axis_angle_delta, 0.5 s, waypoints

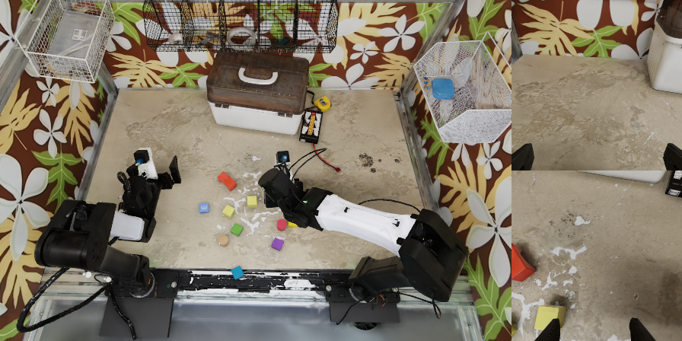R 264 -71 117, 67 19 -72, 16 -98 -11, 54. L 346 291 113, 98 1 -20, 2 -100 4, 95. Camera -134 -34 925, 48 3 -87, 2 -100 -2

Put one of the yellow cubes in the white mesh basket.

right position: -2.4 5.8 -2.6; rotation: -0.70 0.27 -0.66 8.6; gripper: 5.4
